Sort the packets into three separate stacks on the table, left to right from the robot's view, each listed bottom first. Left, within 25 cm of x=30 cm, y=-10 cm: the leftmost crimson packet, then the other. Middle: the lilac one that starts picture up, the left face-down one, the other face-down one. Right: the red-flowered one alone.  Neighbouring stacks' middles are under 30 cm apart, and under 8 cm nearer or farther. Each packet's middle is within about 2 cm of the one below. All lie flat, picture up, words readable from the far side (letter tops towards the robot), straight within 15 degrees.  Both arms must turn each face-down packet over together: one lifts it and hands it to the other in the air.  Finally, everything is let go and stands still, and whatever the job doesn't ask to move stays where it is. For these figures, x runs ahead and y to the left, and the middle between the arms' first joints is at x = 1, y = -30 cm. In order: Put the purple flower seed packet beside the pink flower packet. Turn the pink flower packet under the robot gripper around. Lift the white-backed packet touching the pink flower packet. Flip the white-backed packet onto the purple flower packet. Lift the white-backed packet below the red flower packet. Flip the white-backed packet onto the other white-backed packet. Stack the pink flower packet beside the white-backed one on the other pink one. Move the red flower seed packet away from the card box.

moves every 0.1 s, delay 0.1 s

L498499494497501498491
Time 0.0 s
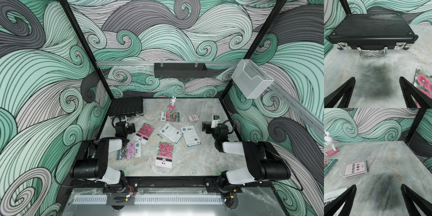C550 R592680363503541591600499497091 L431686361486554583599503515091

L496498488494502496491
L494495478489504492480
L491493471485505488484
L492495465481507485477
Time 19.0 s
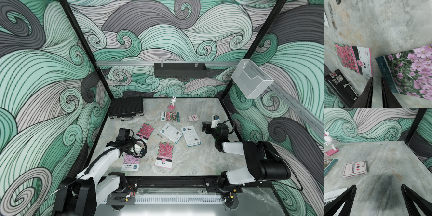C550 R592680363503541591600499497091 L451692322519589541460545420016

L502493508505500498500
L501495505
L500498502
hold
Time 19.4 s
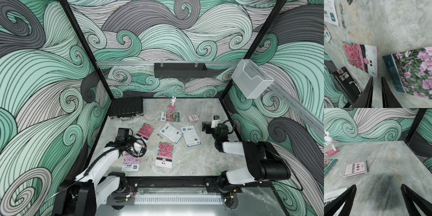C550 R592680363503541591600499497091 L451689324521586546461550423016

hold
hold
L502506502499499500500
L503512505
L503513504
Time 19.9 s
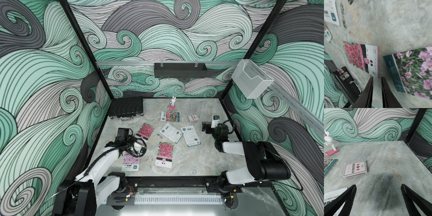C550 R592680363503541591600499497091 L451690325521586546462551423016

L503515504499498501500
L504513505
L504514506500497501500
L501512504499497501500
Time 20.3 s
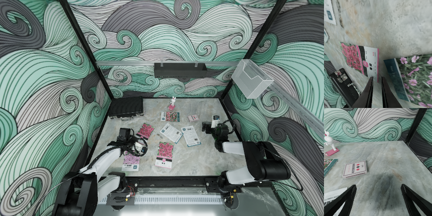C550 R592680363503541591600499497091 L452693326522586546463551422016

L500511504500497502500
L501510504
L501510502
L500510501
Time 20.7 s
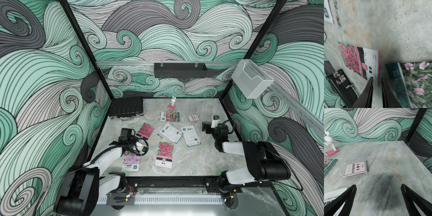C550 R592680363503541591600499497091 L453695328521586547464551422016

L499509501
L499509500
L500509499
L500508499
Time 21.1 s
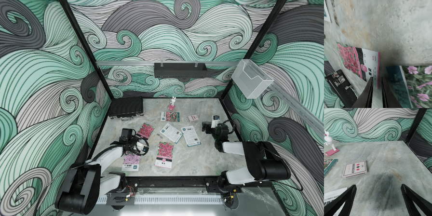C550 R592680363503541591600499497091 L453697329521586547464552422016

L499507498
L499506498
L499506497
L499506497
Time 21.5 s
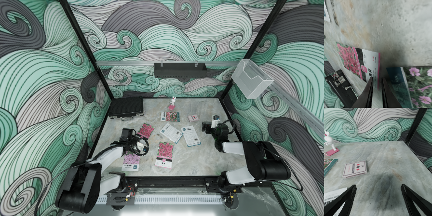C550 R592680363503541591600499497091 L453697329521586547464552422016

L499505497
L499503498
L499503498
L499503498
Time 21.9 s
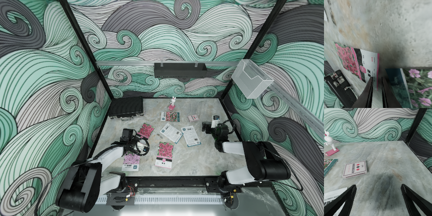C550 R592680363503541591600499497091 L453698329520586547464551422016

L499503497
L499503497
L499503497
L499503497
L499503497
L499503497
L499503497
L500501498
L501500499
L501499502
L502499504
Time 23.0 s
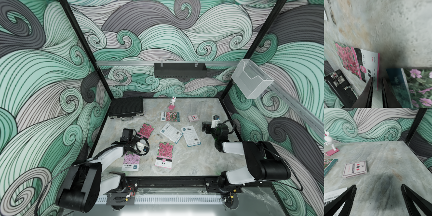C550 R592680363503541591600499497091 L453698329519586548464551422016

L503499506
L504499506
L503501505
L502502504
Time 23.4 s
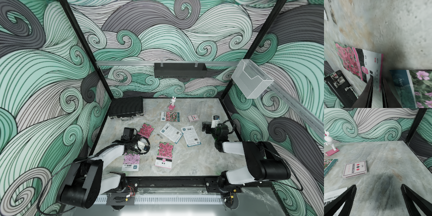C550 R592680363503541591600499497091 L454698331519586547464551422016

L502502502
L501502501
L501502499498500499495
L501502499498500499495
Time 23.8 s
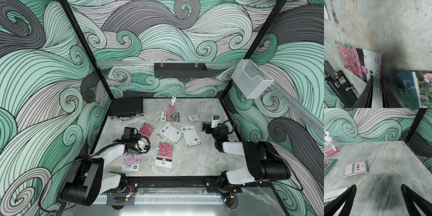C550 R592680363503541591600499497091 L454698332519586548464551422015

L501502499498500499494
L501501499498500499495
L501501499499500499495
L501500499499500499495
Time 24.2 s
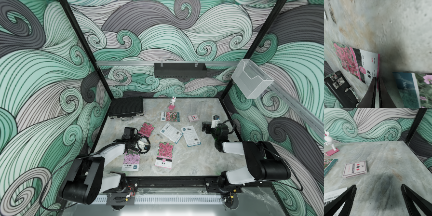C550 R592680363503541591600499497091 L454698332519586547464550421004

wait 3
L501499499499500499506
hold
hold
L501494501
L501489500
L501485501
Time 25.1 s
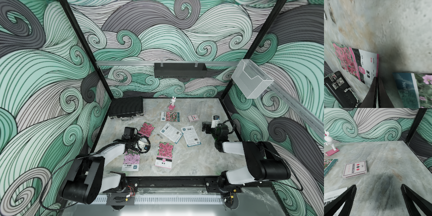C550 R592680363503541591600499497091 L454698331519587546465550421002

L502482502
L502479503503501500500
L502475507505501499500
L502478509506501499500
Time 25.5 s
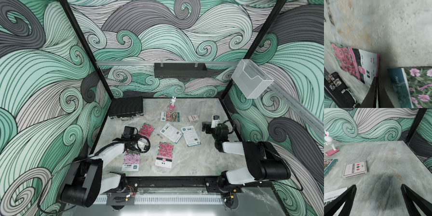C550 R592680363503541591600499497091 L454697329518589542465545418002

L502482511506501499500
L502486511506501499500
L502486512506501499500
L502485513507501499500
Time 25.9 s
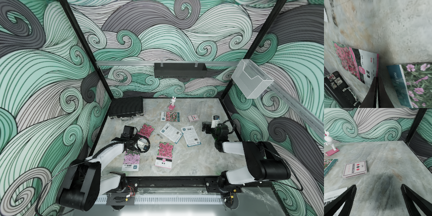C550 R592680363503541591600499497091 L454695328518590541464544418002

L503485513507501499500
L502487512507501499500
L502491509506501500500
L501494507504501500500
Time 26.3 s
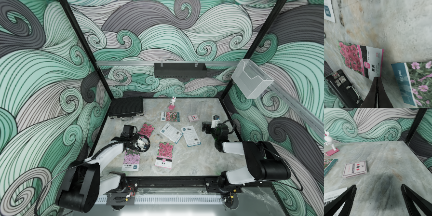C550 R592680363503541591600499497091 L454693330519588544465547419000

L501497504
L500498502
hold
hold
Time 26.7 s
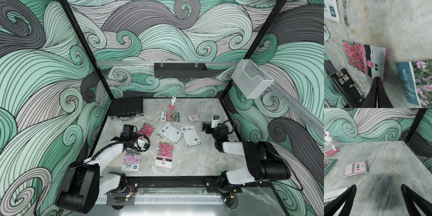C550 R592680363503541591600499497091 L455692331519587546464550421000

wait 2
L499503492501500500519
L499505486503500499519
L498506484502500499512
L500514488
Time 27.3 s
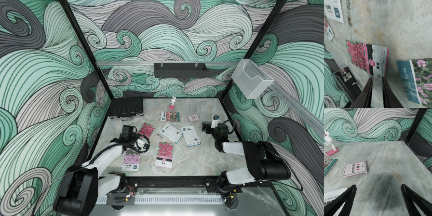C550 R592680363503541591600499497091 L455690331520585549464553423019

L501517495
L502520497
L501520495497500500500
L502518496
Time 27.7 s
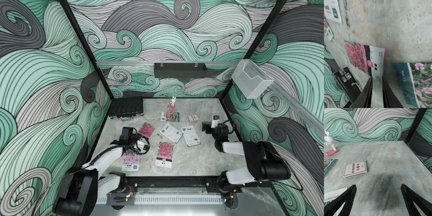C550 R592680363503541591600499497091 L455692330520584550464554424019

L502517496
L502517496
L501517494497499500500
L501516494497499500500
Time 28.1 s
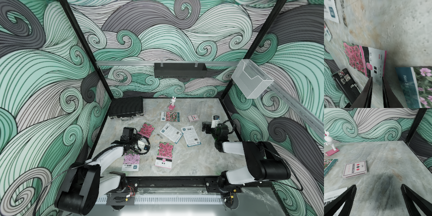C550 R592680363503541591600499497091 L455694332521584551464555424019

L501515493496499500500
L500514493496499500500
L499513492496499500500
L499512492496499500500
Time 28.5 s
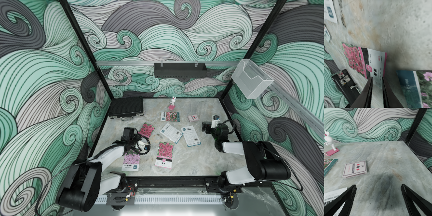C550 R592680363503541591600499497091 L456696332521583551464555425019

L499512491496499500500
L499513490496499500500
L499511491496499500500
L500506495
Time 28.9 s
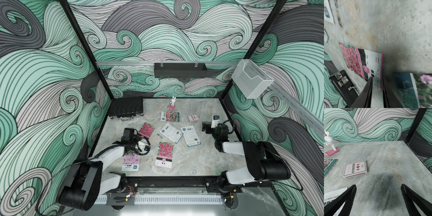C550 R592680363503541591600499497091 L455697331521584550464554424019

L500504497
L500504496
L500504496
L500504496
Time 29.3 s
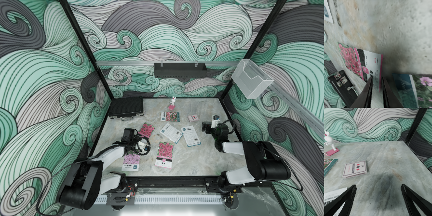C550 R592680363503541591600499497091 L456698331521584550465554424019

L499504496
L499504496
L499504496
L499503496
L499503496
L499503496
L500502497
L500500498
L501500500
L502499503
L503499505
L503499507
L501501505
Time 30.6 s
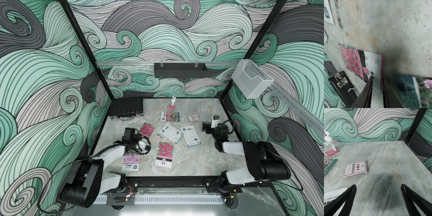C550 R592680363503541591600499497091 L457698332521584550465554424019

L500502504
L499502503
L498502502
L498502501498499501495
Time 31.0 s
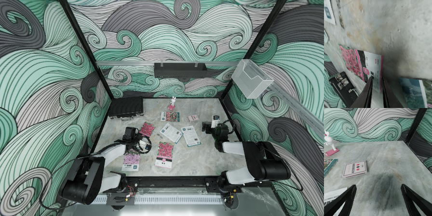C550 R592680363503541591600499497091 L457698333522584550465554424019

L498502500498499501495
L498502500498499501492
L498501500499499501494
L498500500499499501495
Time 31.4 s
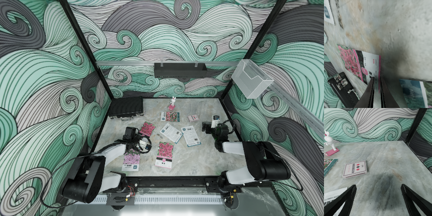C550 R592680363503541591600499497091 L457698333521584549465554423009

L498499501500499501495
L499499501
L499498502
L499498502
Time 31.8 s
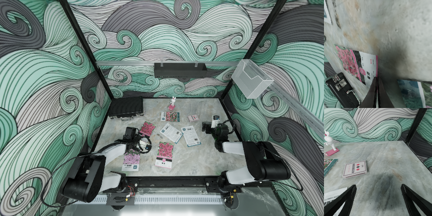C550 R592680363503541591600499497091 L457699333521585548465552423002

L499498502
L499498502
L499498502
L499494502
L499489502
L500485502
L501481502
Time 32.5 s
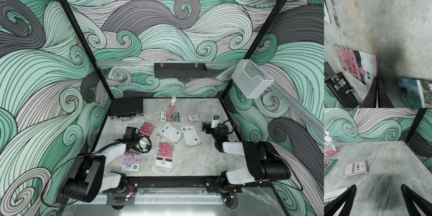C550 R592680363503541591600499497091 L456698332519586547465551421002

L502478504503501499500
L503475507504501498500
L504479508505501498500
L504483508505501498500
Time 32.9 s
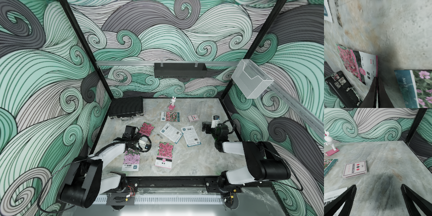C550 R592680363503541591600499497091 L456695331518588545465548420002

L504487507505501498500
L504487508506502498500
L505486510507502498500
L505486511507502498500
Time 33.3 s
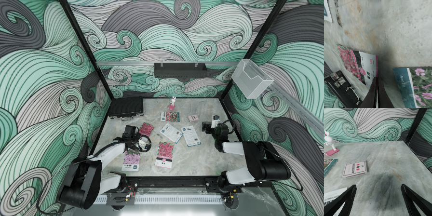C550 R592680363503541591600499497091 L455695330517588544465547419002

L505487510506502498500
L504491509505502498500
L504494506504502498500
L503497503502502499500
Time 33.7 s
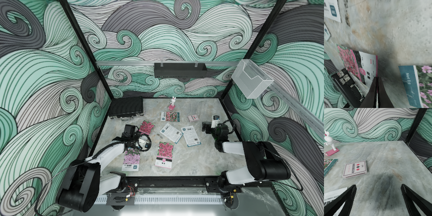C550 R592680363503541591600499497091 L456692333518586548465551421002

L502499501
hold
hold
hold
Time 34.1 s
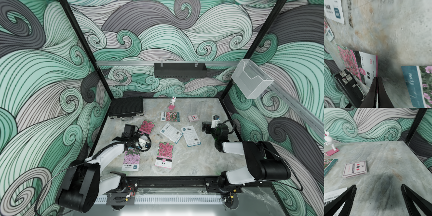C550 R592680363503541591600499497091 L457691333520585549464552423002

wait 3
L503495501500496500500
L506490503500493500500
L511487506500487500500
L511487508499481500500
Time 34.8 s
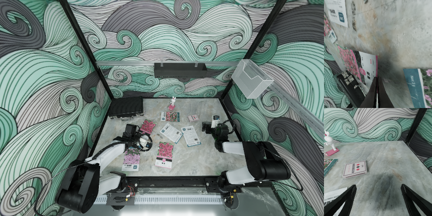C550 R592680363503541591600499497091 L459690334520584549465554423002

L512493509498475501500
L510500510497470501500
L510506512496467502500
L508507514497465502500
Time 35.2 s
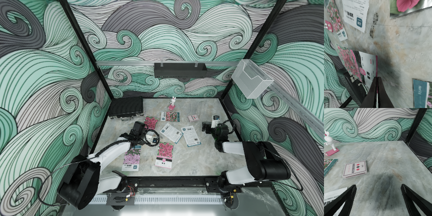C550 R592680363503541591600499497091 L468686337514584553478555419002

L508505517499464502500
L507504518500464502500
L505504516500467502500
L502506514500470503500
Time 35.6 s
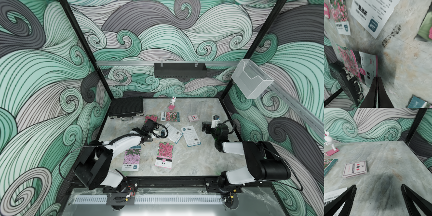C550 R592680363503541591600499497091 L477686343501585553501553415002

L496514508499476503500
L491520503499483504500
L488521498499488504500
L489519498500492504500
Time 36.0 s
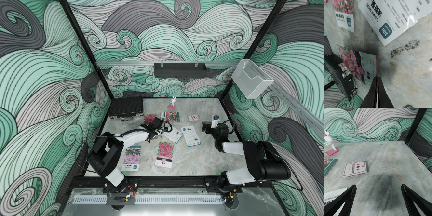C550 R592680363503541591600499497091 L480689346492585552517552417002

L490518499500494504500
L490519498500495504500
L490521496499496505500
L489517496499496505500
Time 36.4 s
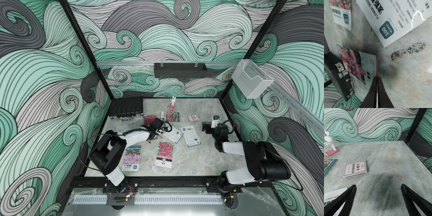C550 R592680363503541591600499497091 L480692347490585552520552417001

L490517496500496505500
L490517496500497504500
L489519496500497505500
L489517496499497505500
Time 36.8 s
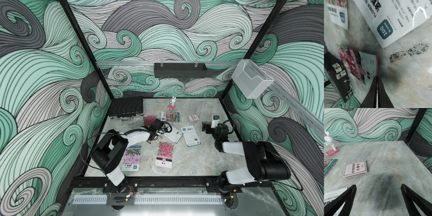C550 R592680363503541591600499497091 L480694347490585552521553418001

L490513497499497505500
L490511496499497505500
L490510496499497505500
L490510496499497505500
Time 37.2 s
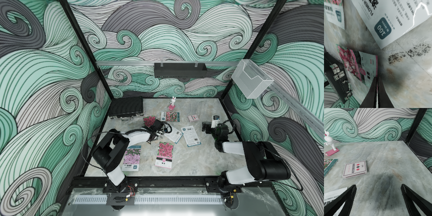C550 R592680363503541591600499497091 L480695347490585552521553417001

L490510496499497505500
L491509496499497504500
L493506497500498503500
L496502498
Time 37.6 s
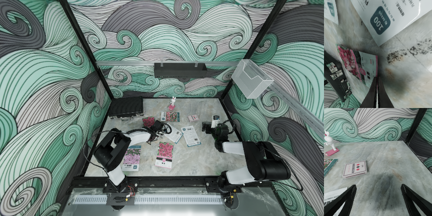C550 R592680363503541591600499497091 L478697346486585551521553417001

hold
hold
hold
hold
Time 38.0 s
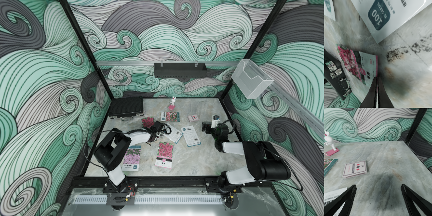C550 R592680363503541591600499497091 L477698346485585551521553418001

L500497499500497499500
L500494498500494499500
L500490495500488500500
L500485494500484500500
L500480495501479500500
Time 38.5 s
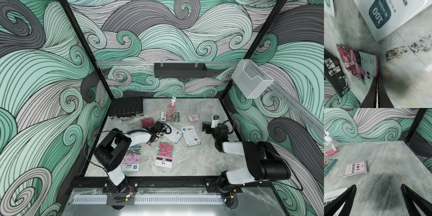C550 R592680363503541591600499497091 L477697345482585550526553419001

L497480495501475500500
L492482493500472501500
L489484491499471501500
L487486490499471502500
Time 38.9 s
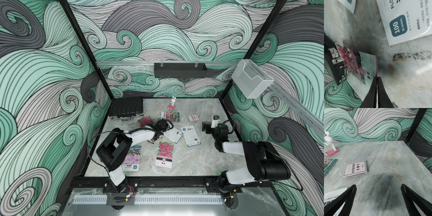C550 R592680363503541591600499497091 L479691345474584548544554429001

L487487490499470502500
L486489491499470502500
L485490491499470502500
L483492491499471503500
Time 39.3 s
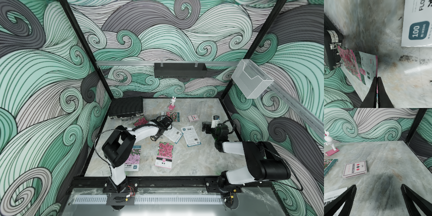C550 R592680363503541591600499497091 L479688344463584540563554444001

L481493493499471503500
L480495494499471503500
L479495494499470502500
L476495495498470502500
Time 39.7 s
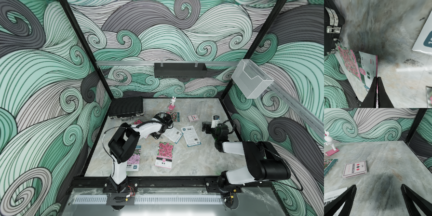C550 R592680363503541591600499497091 L477687344455584530576554463001

L475495495498470501500
L475496494497470501500
L476496493497470500500
L475496492496470500500
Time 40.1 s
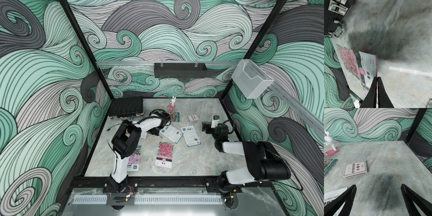C550 R592680363503541591600499497091 L472687346449584518584553488001

L474496492496471500500
L473496491496471500500
L472496491496471500500
L472496490495471499500
